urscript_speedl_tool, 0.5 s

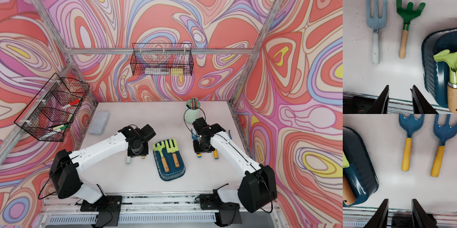R 163 754 358, 0 99 14, 100 -1 8, 37. L -175 760 345, -8 98 19, 99 6 12, 37. Camera 899, 0 77 64, 100 0 0

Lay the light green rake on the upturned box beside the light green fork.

speedl(in_tool([0.000, 0.000, 0.000, 0.00, 0.00, 0.00]), a=5) # right
rq_move(156) # right
speedl(in_tool([0.005, -0.021, 0.006, -0.01, 0.02, 0.03]), a=5) # left
rq_move(157) # left
